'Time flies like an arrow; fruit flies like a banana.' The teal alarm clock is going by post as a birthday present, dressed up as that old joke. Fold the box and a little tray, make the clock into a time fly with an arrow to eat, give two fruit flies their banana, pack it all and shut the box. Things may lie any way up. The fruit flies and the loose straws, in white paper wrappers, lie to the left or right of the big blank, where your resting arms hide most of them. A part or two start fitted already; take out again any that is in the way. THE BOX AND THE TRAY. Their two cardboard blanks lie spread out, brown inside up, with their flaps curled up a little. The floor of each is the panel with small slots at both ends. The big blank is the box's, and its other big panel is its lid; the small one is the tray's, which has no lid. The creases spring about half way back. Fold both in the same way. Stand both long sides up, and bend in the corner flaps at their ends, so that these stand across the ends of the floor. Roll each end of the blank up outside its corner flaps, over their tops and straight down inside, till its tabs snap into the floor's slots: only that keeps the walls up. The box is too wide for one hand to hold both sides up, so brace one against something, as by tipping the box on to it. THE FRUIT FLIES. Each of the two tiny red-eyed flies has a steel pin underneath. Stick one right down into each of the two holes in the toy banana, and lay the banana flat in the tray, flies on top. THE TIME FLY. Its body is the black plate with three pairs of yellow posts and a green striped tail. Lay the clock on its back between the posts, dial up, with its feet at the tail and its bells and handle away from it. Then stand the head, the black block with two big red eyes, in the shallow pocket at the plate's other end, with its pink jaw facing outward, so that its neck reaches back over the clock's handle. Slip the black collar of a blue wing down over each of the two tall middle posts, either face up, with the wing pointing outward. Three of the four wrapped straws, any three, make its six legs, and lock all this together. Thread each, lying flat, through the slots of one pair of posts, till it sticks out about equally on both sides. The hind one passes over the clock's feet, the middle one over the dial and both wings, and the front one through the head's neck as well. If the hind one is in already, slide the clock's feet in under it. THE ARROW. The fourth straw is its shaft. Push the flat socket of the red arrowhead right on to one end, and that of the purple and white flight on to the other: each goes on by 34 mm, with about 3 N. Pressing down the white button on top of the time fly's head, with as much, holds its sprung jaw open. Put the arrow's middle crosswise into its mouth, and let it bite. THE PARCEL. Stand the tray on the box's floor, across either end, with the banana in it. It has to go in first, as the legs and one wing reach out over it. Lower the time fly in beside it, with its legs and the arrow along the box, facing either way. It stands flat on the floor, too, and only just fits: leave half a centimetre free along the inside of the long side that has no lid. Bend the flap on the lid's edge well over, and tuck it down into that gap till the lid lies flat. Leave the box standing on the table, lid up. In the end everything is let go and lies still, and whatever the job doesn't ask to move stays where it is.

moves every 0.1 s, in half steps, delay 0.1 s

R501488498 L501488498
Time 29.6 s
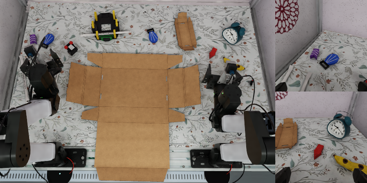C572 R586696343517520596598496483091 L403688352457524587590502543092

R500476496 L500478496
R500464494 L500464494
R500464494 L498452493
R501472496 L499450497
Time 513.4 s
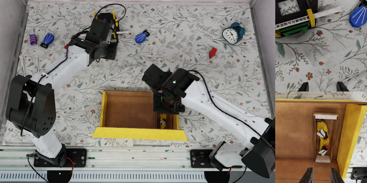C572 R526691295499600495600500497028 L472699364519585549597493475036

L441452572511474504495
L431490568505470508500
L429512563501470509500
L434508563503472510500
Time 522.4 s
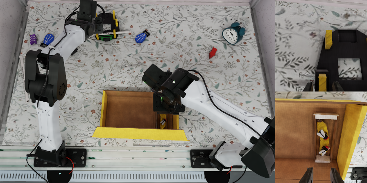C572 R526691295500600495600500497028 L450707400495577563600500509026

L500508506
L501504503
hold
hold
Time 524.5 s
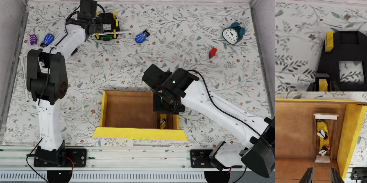C572 R526691295500600495600500497028 L450708402495577564600500508019

L500496500
hold
hold
hold
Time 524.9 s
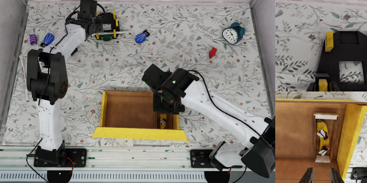C572 R526691295500600495600500497028 L450708402495577563600500508019

hold
hold
L498498499501498498505
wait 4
L500498500501500498514
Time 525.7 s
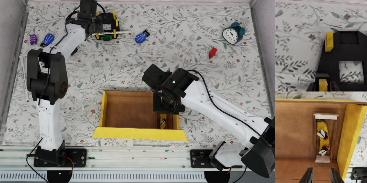C572 R526691295500600495600500497028 L450708402495577563600501508019

hold
L500498500501500498496
L501498498501500498487
L503498499501500498493
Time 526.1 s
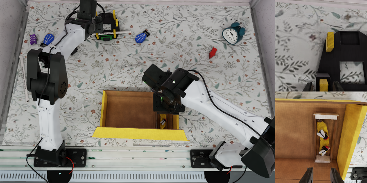C572 R526691295500600495600500497028 L449708402495577563600501508026

hold
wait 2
L501498498500500500506
L501498498500500500506
hold
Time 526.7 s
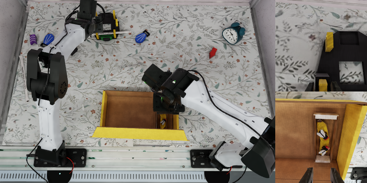C572 R526691295500600495600500497028 L450708402495577563600500508023

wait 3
L502494494
L505492491
L504490489
L504486484
L504480484
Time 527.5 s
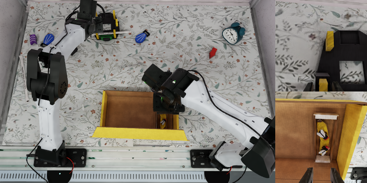C572 R526691295500600495600500497028 L450709401495578563600500508024

L504472484
L505464487
L503464486
L504454478
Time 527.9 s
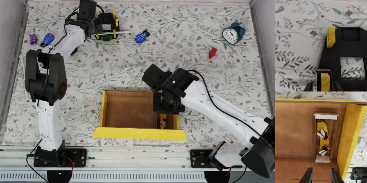C572 R526691295500600495600500497028 L449708400495578562600500508024

L505448470
L505438464
L508432462
L507436458
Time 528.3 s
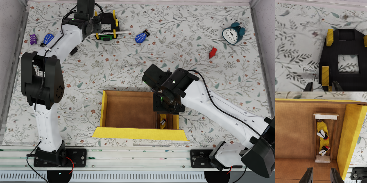C572 R526691295500600495600500497028 L449703398495577563600499508024

L506442455
L503464463
L502482473
L501496481496498505500
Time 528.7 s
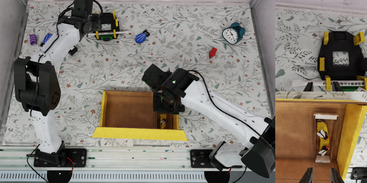C572 R526691295500600495600500497028 L450693394496576565600498508024

L500500483496498505500
L502498484
L503498486
L503498486
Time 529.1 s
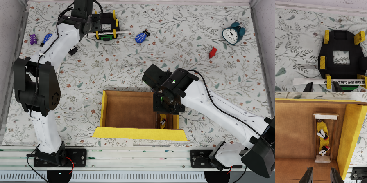C572 R526691295500600495600500497028 L450693393495577564600499508024

L503496486
L503496486
L502496488
L502496488
L502496488
L502496488
L502496488
L502496488
L504498484507502505500
L504500484518502505500
L504496489530504505500
L506482507542504503500
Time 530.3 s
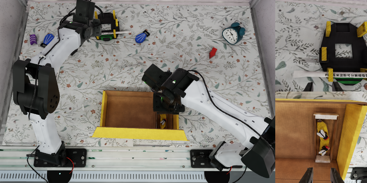C572 R526691295500600495600500497028 L450696389494577563600501508024

L506466519538504502500
L506456528532502501500
L508452531523502500500
L505460521517502500500
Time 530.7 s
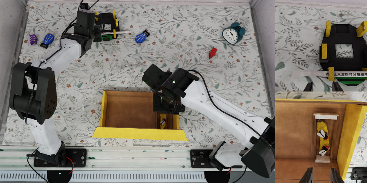C572 R526691295500600495600500497028 L450698388494569572600501508024

L505470515512504502500
L504472512510504502500
L505474510510504502500
L505474510510502502500
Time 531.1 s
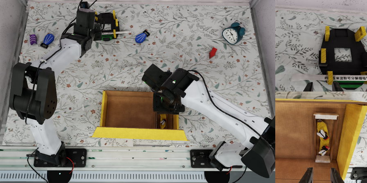C572 R526691295500600495600500497028 L450697389494568573600501508024

L505474510510502502500
L503476510508502501500
L503476508508502501500
L503478508508502501500
L503476508508502501500
L503478508508502501500
L503476508508502501500
L503478508508502501500
L503478508508502501500
L503476508508502501500
L503478508508502501500
L503478508508502501500
L503478508508502501500
L503478508508502501500
L503478508508502501500
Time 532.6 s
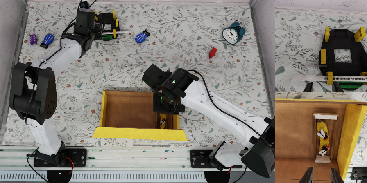C572 R526691295500600495600500497028 L450696389494567574600501508025

L503480508507502503500
L502486505
L501494503
hold
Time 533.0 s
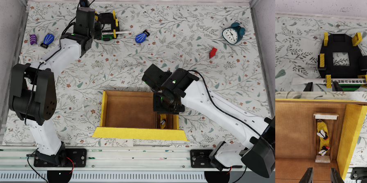C572 R526691295500600495600500497028 L451694390494565576600501508025

hold
hold
hold
L498512510
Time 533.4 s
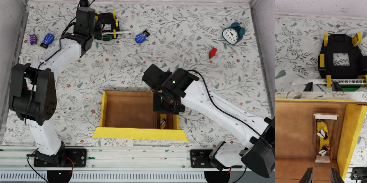C572 R526691295500600495600500497028 L451693390494565576600501507025

L495524518499500497500
L495524518
L499536521
L500546523
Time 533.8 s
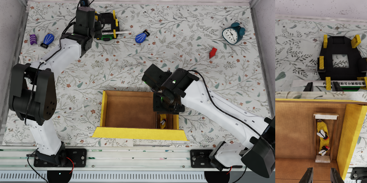C572 R526691295500600495600500497028 L451693391494563577600501507025

L499552525
L498544523
L498538523
L498532523
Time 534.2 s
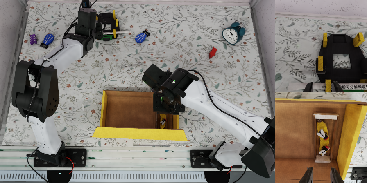C572 R526691295500600495600500497028 L451697392494564577600501507025

L497536525
L496542522
L496544522
L495538519
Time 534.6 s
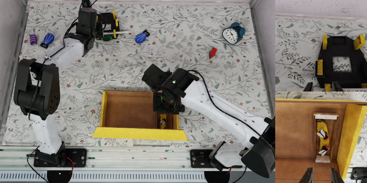C572 R526691295500600495600500497028 L451698394494563577600501507025

L496532516
L497526514
L497526514
L498526512
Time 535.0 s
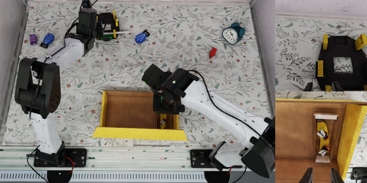C572 R526691295500600495600500497028 L451699395494563577600501507025

L498526512
L498528512
L498528512
L498528512
L498528512
L496528511
L495526507
L498520506
L499520504
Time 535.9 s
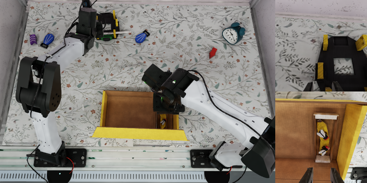C572 R526691295500600495600500497028 L451700396494564577600501507025

L499520504
L499520504
L499520504
L499520504
L499518504
L499512504
L499502504
L499496502
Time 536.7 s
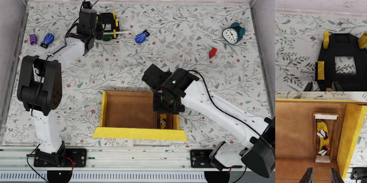C572 R526691295500600495600500497028 L451703396495565576600501507025

L499496502
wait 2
L498506510
L500512517
L499516521
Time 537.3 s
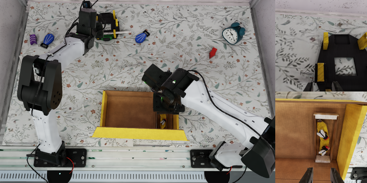C572 R526691295500600495600500497028 L451703397495565576600500507025

L497518518
L498512512
L499508513
L499506513
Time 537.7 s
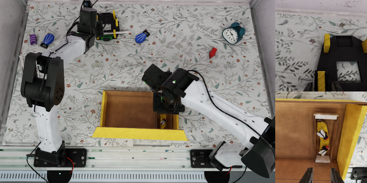C572 R526691295500600495600500497028 L450706400495565576600500507025

L501508515
L499510513
L499508508
L499504504
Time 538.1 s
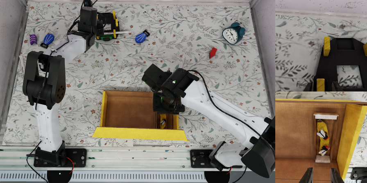C572 R526691295500600495600500497028 L450707402495565576600500507025

hold
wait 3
L500502500500500500492
L500502500500500500492
L500502500500500500486
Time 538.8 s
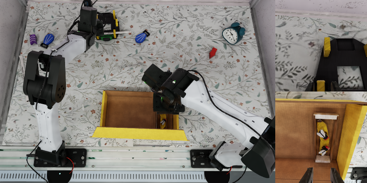C572 R526691295500600495600500497028 L450707402495565576600500507019

L500502500499500502489
L500502500499500502492
L501502498500500500493
L501502498500500500495
